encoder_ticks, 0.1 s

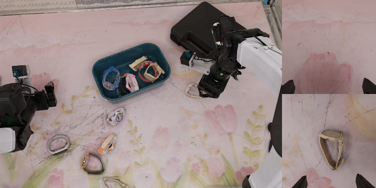R joints 6 103 74 -56 -9 -51, 339 -239 79, 5 17 -98, 85 -53 -5, 64. L joints -1 92 23 39 -2 -1, 380 304 61, 86 2 -52, 3 -100 1, 89. Camera -20 -24 813, 42 -1 -91, -6 -100 -2
2121,3224,2895,1406,1942,1464,64,2038,3096,2311,2488,2023,2039,89

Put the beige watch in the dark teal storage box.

2122,3202,2899,1420,1921,1418,65,2038,3096,2311,2488,2023,2039,89
